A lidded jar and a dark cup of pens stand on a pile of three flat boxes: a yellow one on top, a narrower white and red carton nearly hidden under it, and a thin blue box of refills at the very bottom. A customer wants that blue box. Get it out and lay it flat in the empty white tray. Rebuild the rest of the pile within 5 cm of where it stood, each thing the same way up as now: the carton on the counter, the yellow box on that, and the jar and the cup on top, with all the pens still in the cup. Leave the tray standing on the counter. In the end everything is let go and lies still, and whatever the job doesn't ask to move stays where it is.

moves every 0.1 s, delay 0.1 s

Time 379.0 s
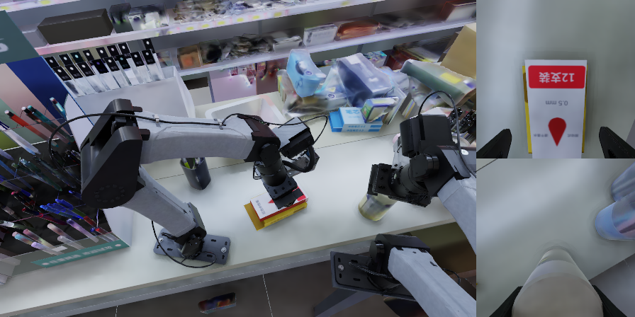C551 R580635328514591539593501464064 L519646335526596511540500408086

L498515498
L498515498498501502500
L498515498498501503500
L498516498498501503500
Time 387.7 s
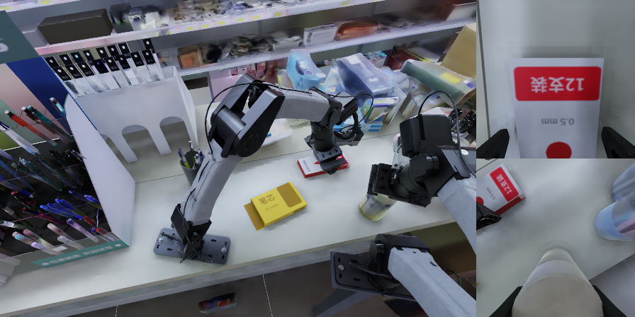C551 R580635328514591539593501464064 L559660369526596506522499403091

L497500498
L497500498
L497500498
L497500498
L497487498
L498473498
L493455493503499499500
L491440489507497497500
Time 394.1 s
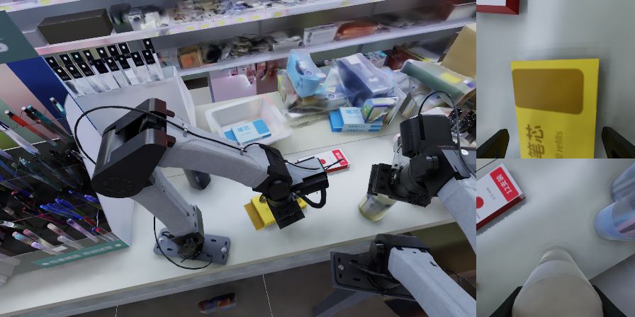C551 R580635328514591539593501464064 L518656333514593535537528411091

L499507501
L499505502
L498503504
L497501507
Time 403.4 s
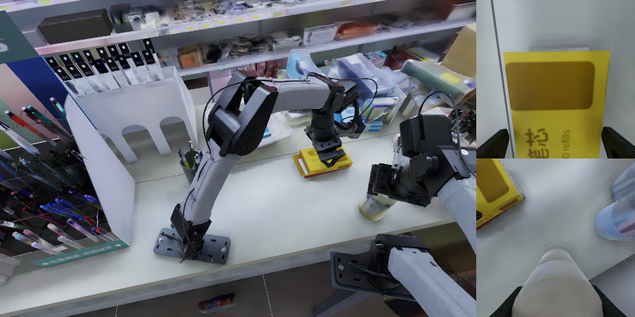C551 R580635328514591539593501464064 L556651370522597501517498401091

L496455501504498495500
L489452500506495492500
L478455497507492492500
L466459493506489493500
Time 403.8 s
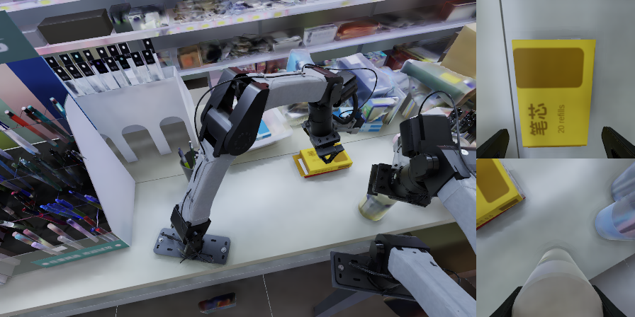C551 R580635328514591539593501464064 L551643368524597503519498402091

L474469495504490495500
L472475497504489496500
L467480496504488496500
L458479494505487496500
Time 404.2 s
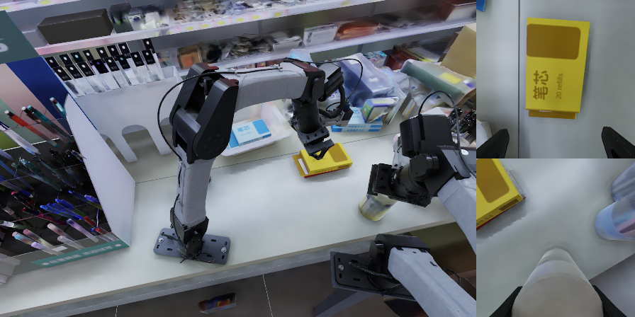C551 R580635328514591539593501464064 L541638365527596507527499404091

L470478498505489496500
L471477498506489495500
L467481496505489496500
L458481494504487496500
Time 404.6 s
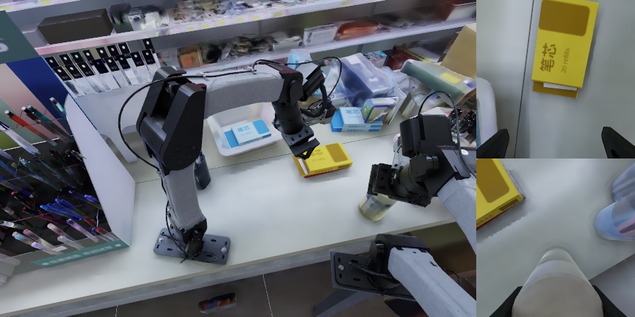C551 R580635328514591539593501464064 L530634363530595512536501407091

L471481498505489496500
L470482497505489496500
L466484495504489497500
L458483494504487496500
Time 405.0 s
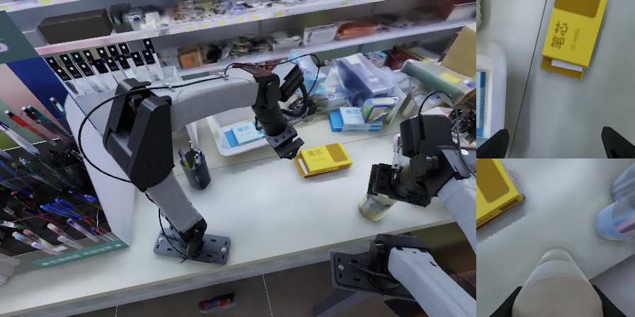C551 R580635328514591539593501464064 L520630362532593518545502411091

L470483496504490497500
R500494500 L468485494504490497500
R500488500 L464488493503489498500
R500481501 L456487491503487498500
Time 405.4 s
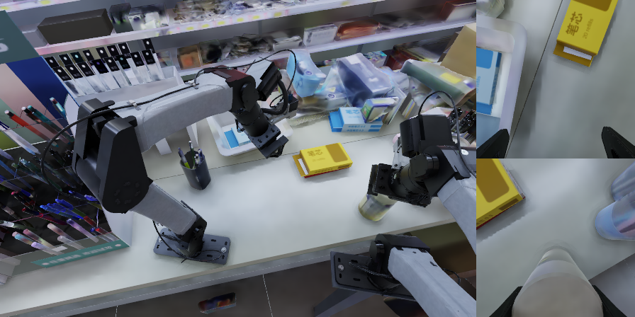C551 R580635327514591538593501464064 L509626361533591524553503416091

R501481505 L469487493503491498500
R498479513502498500490 L470488493503491497500
R496478518501496500490 L465490491502490497500
R494474523501495500490 L458488489502489497500
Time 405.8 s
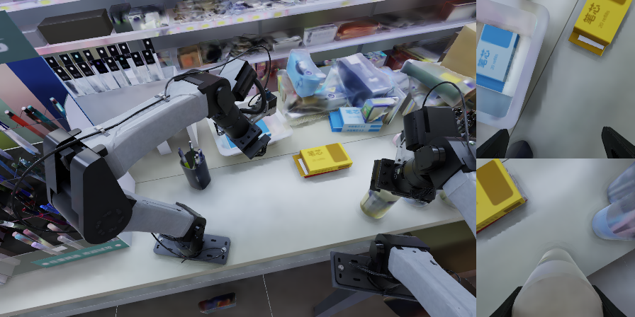C551 R580629330514591539593501465064 L497622359532590530563504423091

R494480517501495500490 L472488491503493497500
R493482521501494500490 L473489491503495497500
R492483526501493500490 L469491489501494497500
R489481533501491500490 L462489488502493497500
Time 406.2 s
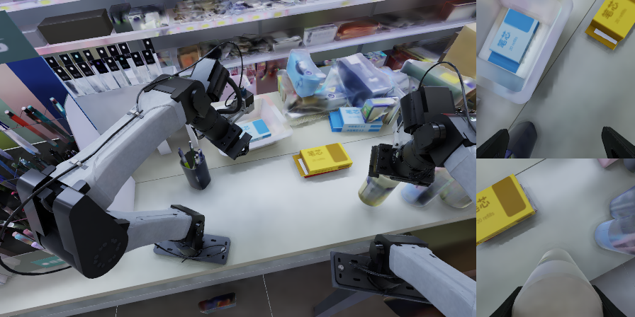C551 R579624336512592538595501469064 L485619358531588536572503431091

R491485526502493500490 L475490490503497497500
R490484528503492501490 L476490490503498497500
R489484531502491501490 L472491488502496497500
R487481538503489501490 L465488488504494497500
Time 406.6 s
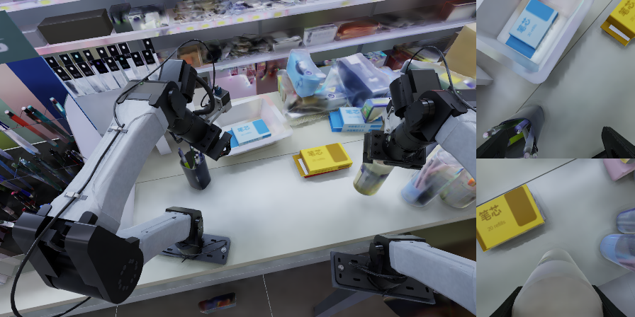C551 R577622344509593537597500475064 L474616356529587540580501440091

R489485528503491500490 L479488491505499497500
R489486528503491500490 L480487492506500497500
R488483532503490501490 L475487492506499497500
R487482538503489501490 L470485492507497497500
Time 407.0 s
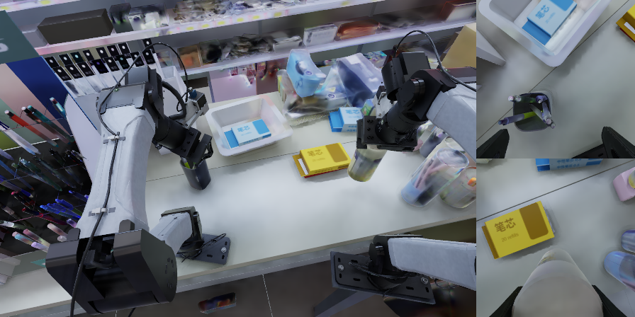C551 R574619354507592538598500482064 L462616352527586543586498449091

R485483538503488501490 L476491495509500498500
R485484536503488501490 L483497499509503499500
R486485533503489501490 L489503498507504499500
R489488526503491501490 L494507497504504499500
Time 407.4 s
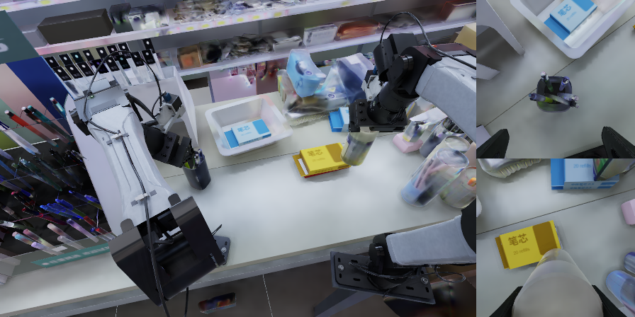C551 R572616365503592538600501491064 L452615351525583551589500455091

R490492520503492501490 L500511498502504499500
R490494517502493500490 L504512498502504499500
R490495516502494500490 L504511499502503499500
R491495515502495501490 L503509500
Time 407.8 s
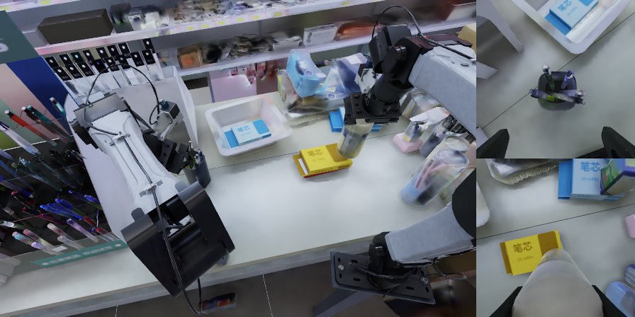C551 R570616369501592538600501496064 L452620350528583549588499453091

R493495514503495501490 L503507501
R493495514503495501490 L503506500
R493495513503495501490 L503506500
R493495513503496501490 L503505500
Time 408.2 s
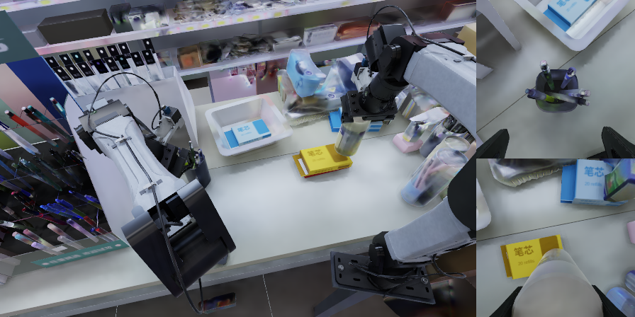C551 R570617371501592538600500498064 L452623351528582549588498452091

R493494511503496501490 L503503500
R494494509502497501490 L503500500
R494493507502497501490 L503498500
R494493507502497501490 L503498500
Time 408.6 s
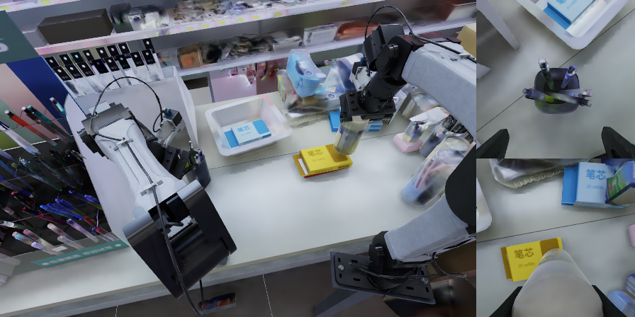C551 R570617373500592538600500498064 L452624351528582549588498452091

R494494506502497501490 L503498500
R494494505502497501490 L502498500
R495496504502498501490
R497497503
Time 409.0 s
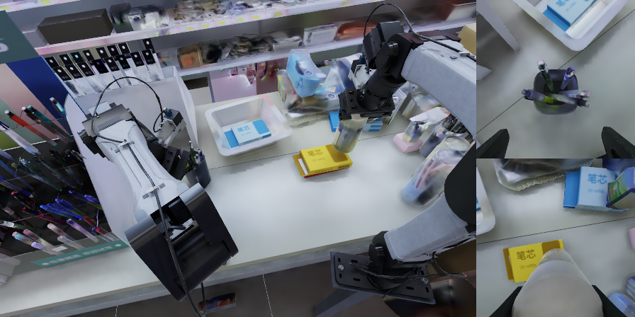C551 R569616374499592540600501500064 L452624351528582550588499452091

R498498502
R499499502
hold
hold
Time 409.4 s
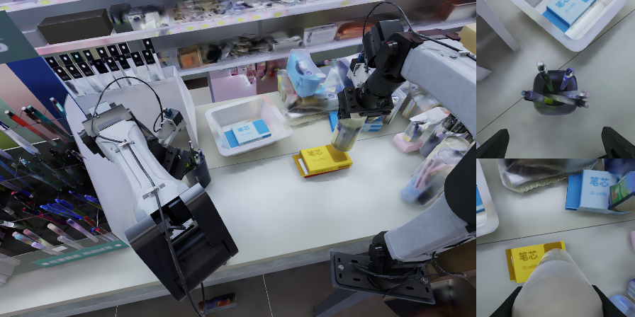C551 R568615374498591540600501501064 L452624351529581551588499452091

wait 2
R500508499 L503508505
R499515499 L506516510
R499522496 L510524512
R500527490495500499490 L510525511496497498500
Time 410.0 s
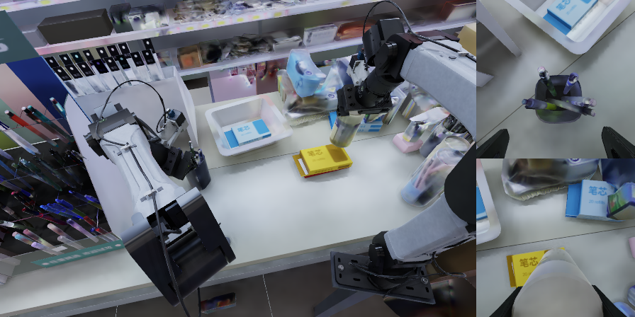C551 R568616377498590544600502501064 L454627354529580553586503449091

R501524489495500499490 L508523508495496498500
R501517491496500500490 L504516504495495498500
R501516491496500500490 L502514503496496499500
R501516491497500500490 L502513505497496500500
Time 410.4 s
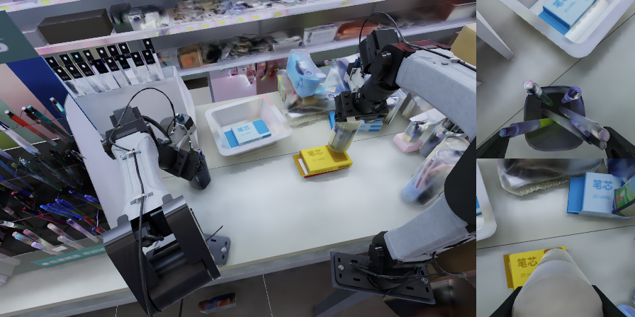C551 R567619376498590543600502501064 L456633357529580552587501450091

R501517491496500500490 L503514505496497500500
R501516490496500499490 L502513503496497499500
R501514491497500500490 L501512503496497499500
R501515491496500500490 L501511503497498500500
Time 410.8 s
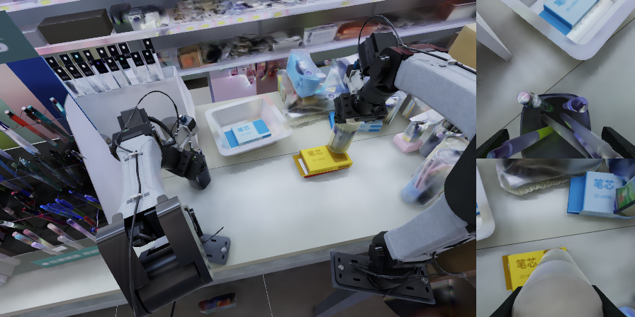C551 R567621377498590543600501502064 L457636358529580552587501450091

R501515490496500500490 L502511504497498500500
R501514490496500499490 L502510503497498500500
R502514490496500499490 L501508501496498500500
R501512491497500500490 L500506500497498500500
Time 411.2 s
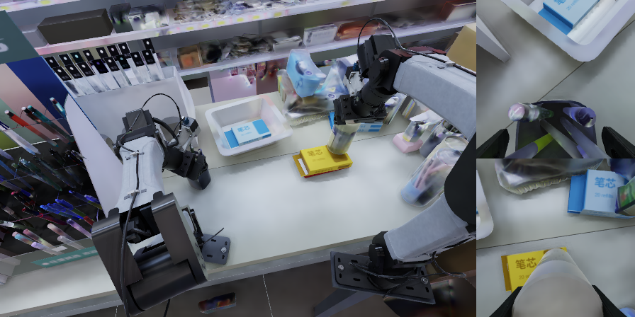C551 R567622376498590543600502502064 L458638360530580552587500450091

R501512491497500500490 L499504500497498500500
R501512491497501500490 L500504500498498501500
R502511490496501500490 L500503500498498501500
R501507492 L499503500498498501500
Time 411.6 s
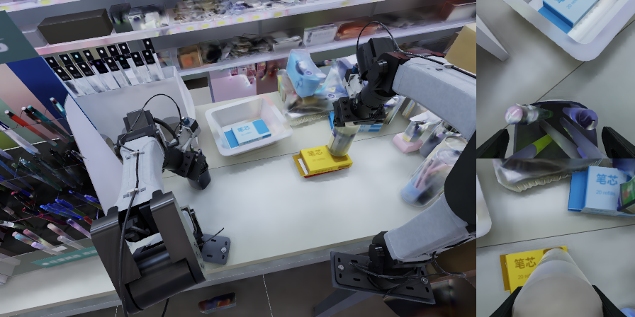C551 R567624375498591541600501502064 L458639360529581551587500451091

R501502495 L499502500
R501501496
R501500497
R501499498
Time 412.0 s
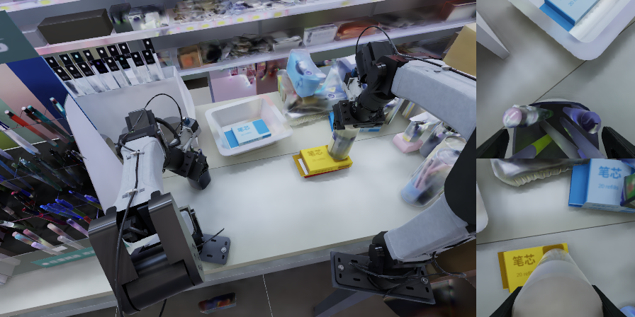C551 R567625375498592540600501502064 L458639360528581551588500452091

R501499498
hold
hold
hold
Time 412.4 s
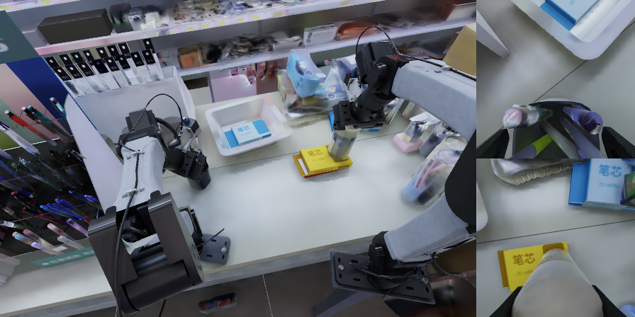C551 R567625374498592540600501502064 L457639360528582551588500452091

hold
hold
R500499500501500500529 L500500500500500500460
R500499500501500500529 L500500500500500500460
R500500500500500500518 L500500500500500500479
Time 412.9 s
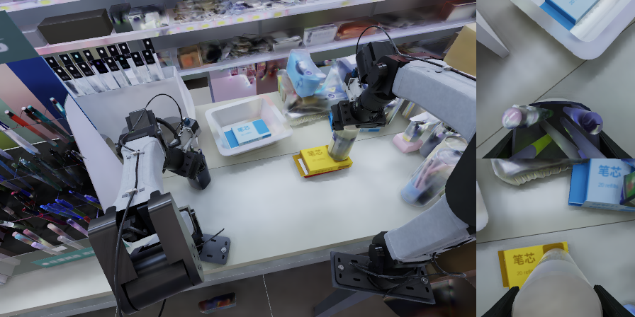C551 R567624374498591541600501502091 L457639360528582551588500452064

R500502501 L500500500500500499486
R500503501 L500500500500500499486
R500503501 L500500500500500500486
R500503501
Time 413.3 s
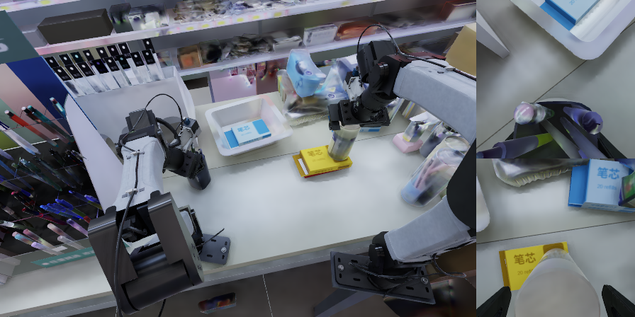C551 R567624374498591541600501502092 L458639360528582551588500452064

R500503501
R500503501
R500503501
R500502501 L500490500
L501479499
L512471495500503500490
L522465495503505501490
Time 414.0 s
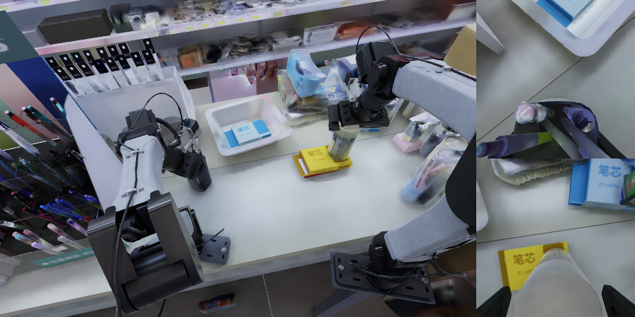C551 R567625374498592540600501502092 L459638357530584546587496451064

L521465498506504501490
L524470495506503501490
L529475492505503501490
L529478491504503500490
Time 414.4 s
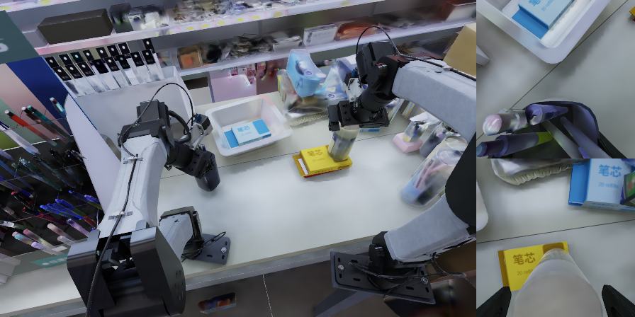C551 R567625374498592540600501502092 L470632353534583544581498441064

L529479491504501500490
L530480490503500500490
L528480492504499500490
L528479496504498499490
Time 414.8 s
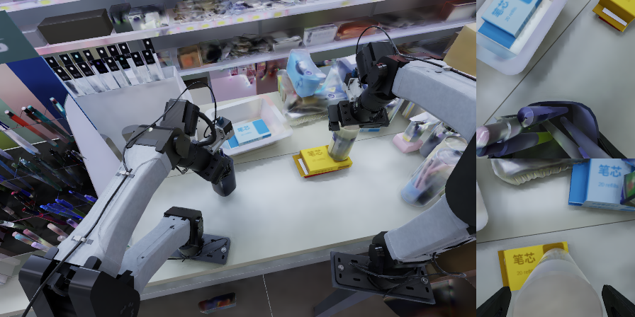C551 R567625374498592540600501502092 L482631347538584539574498432064

L531478500505498499490
L531476502506498498490
R500492497 L532477505505497498490
R500485494 L534478507505498498490
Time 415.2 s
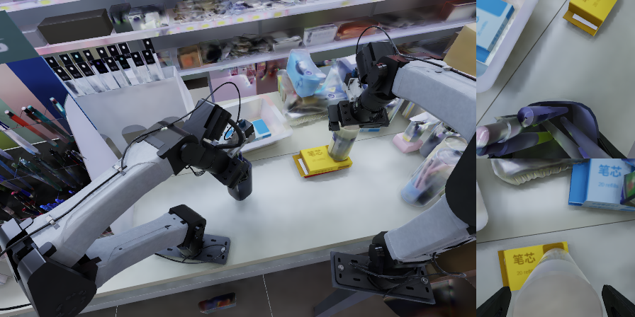C551 R567625373498592539600501502092 L494629343541584535568498426064

R500480495 L534477509506499497490
R500469490504500500500 L535476511506500497490
R501463481505500500500 L538475513506501496490
R501460479506500500500 L538475514506502496490
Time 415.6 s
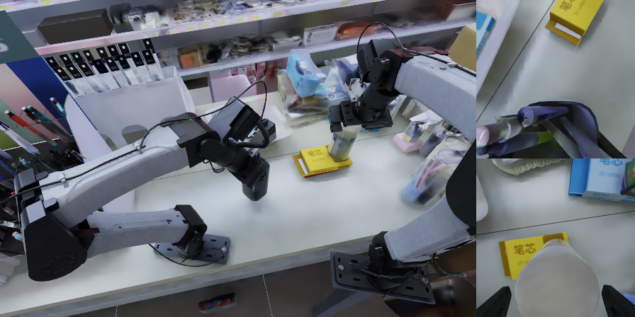C551 R568622368498594534600501502092 L506629343542585533564499423064

R501462475508500500500 L537476516505503496490
R501469469506500500500 L538476519505504496490
R501475466505500500500 L539475520505505496490
R501481463504500500500 L540476521505507496490
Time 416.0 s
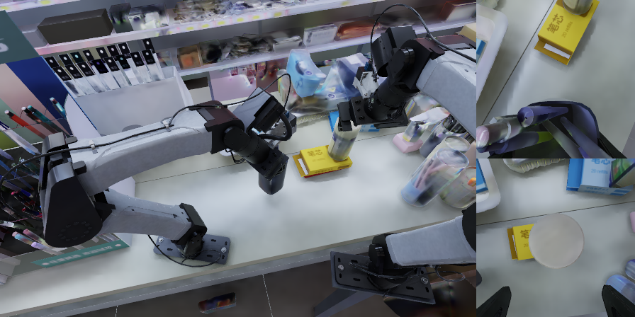C551 R568611359498592539600501502092 L517627348543585531561499421064

R502487460 L540476523505509496490
R502493459 L539476523505509496490
R501495458 L539476525505510496490
R501496458 L541476527505510495490
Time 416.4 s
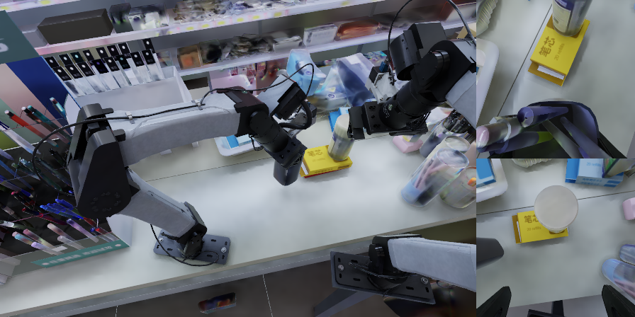C551 R568606347498591541600501502092 L527626352544585528555499416064

R501497463 L537476527505509495490
R501500477 L536479528505508495490
R500504489 L535480527505508495490
R500507494 L532481526505508496490
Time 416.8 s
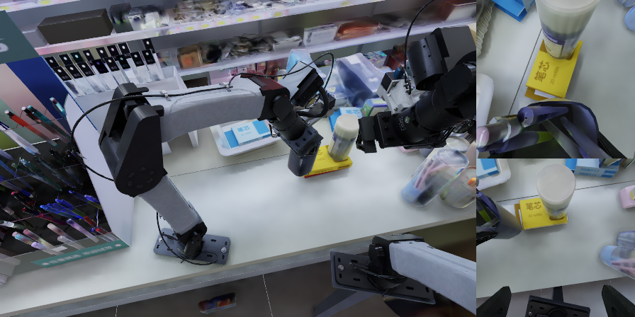C551 R568602337498590544600502502092 L540625360548585524547498412064

R500507495 L526487522505506496490
R500507495 L521491518505505496490
R500507495 L516493515504503496490
R500505497 L514492515504502496490
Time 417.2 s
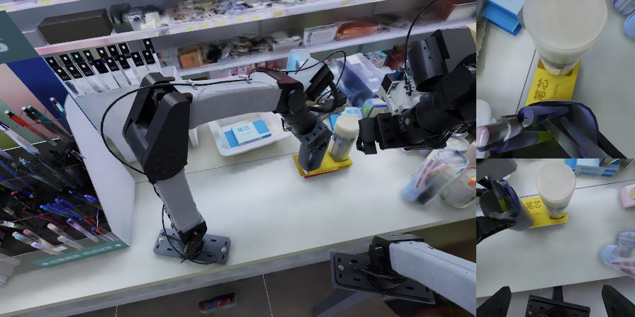C551 R568604337498591542600502502092 L545627363549585522543499410064

R500503498 L513489515504502495490
L511486513505502496490
L509489512504501496490
L508491511504501497490
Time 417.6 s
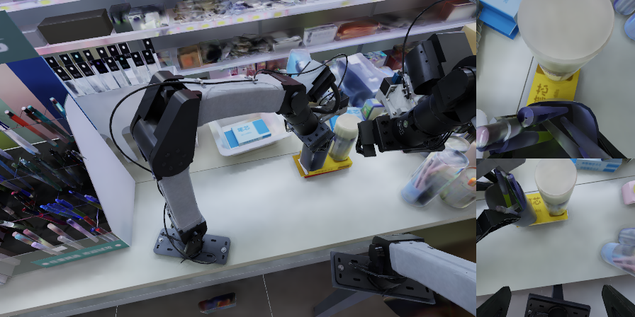C551 R569605337498591541600502502092 L548629365550584521541499409064

L508494511504500497490
L507497510503500498490
L505497509503500498490
L503497507
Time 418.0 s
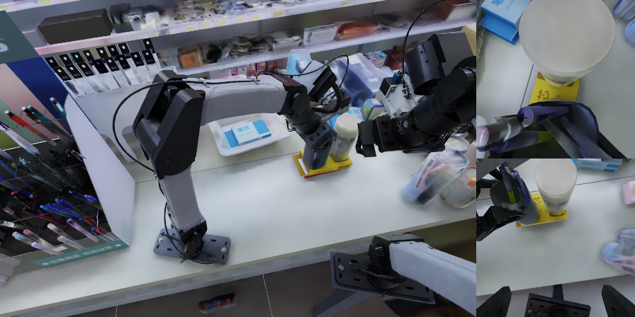C551 R568605336498591541600502502092 L549629366552582523541499409064

L502497506
L501497506
L501497506
L501497506
L500497505
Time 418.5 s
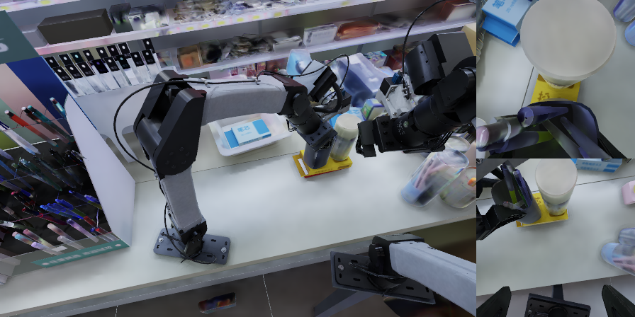C551 R568605336498591541600502502092 L550629366552582523541499409064

L500497505
L500497504
L500497503
L501497502
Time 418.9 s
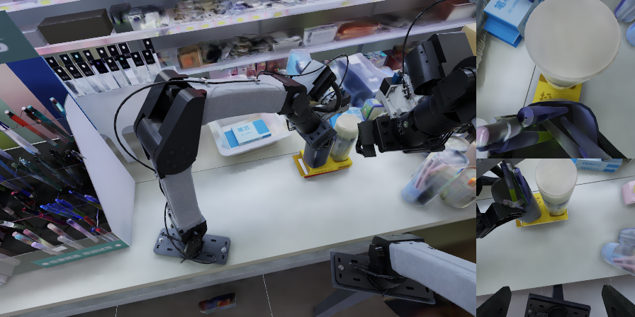C551 R568605336498591541600502502092 L550629367552582523541500409064

L501497502
L501497502
L501497502
L501497502
L501497501
L501497501
L501497500
L501497500
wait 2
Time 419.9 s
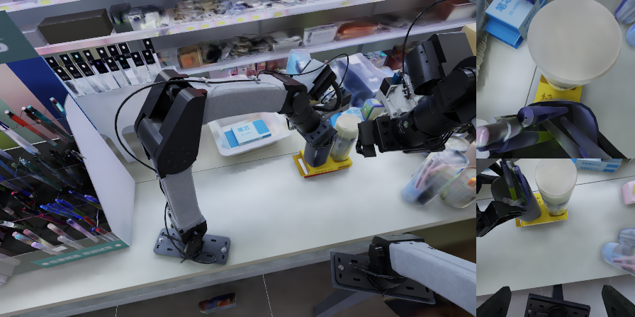C551 R568605336498591541600501502092 L550628367553582524541500409064

hold
hold
L500500499500500500529
L500500499500500500529
L499500499499500500518
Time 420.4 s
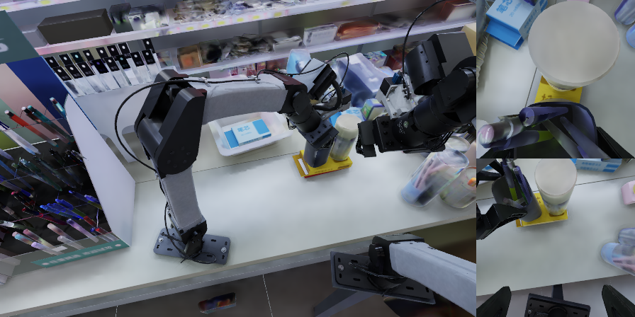C551 R568605336498591541600501502092 L550628368553581524541500409091

L499502498
L499502499
L498502499
L498502499
L498502499
L493493496
L487484494
L480466491
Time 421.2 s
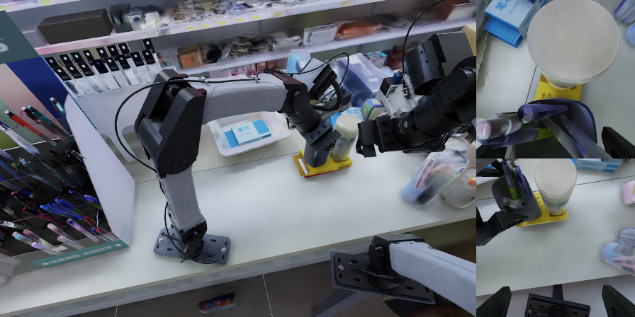C551 R568605336498591541600501502092 L548629366550584522541499409091

L476447490503500497500
L475436489504501495500
L475436488504502494500
L485457492503502495500
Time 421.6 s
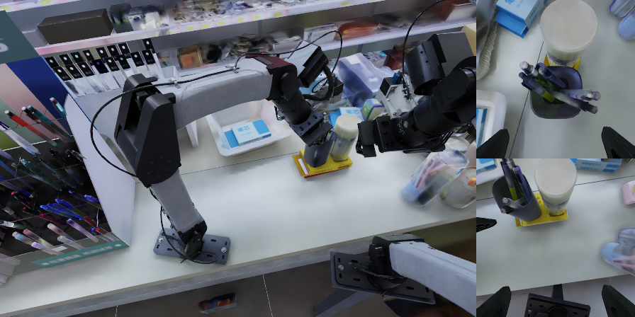C551 R568605336498591541600501502092 L538613363549584523543500410091

L495478495503502496500
L500493497
L500498497
L500498497
